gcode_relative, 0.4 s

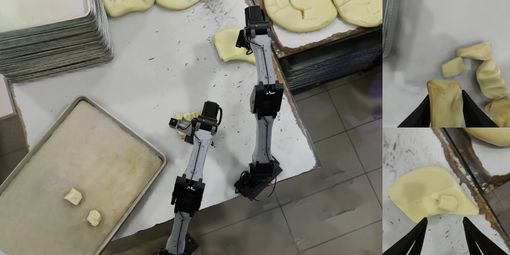R 393 -567 101, 11 -21 -97, -87 -49 1, 67. L 297 -144 41, 27 17 -95, 46 -89 -3, 48. Camera 96 46 1459, 15 -15 -98, -68 -73 0

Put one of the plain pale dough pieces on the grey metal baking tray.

T1 G91 G1 X0.0 Y0.0 Z0.0 A0.0 B0.0 C0.0 S68.2
T2 G91 G1 X1.1 Y-1.4 Z30.8 A-0.3 B-0.2 C0.0 S47.3
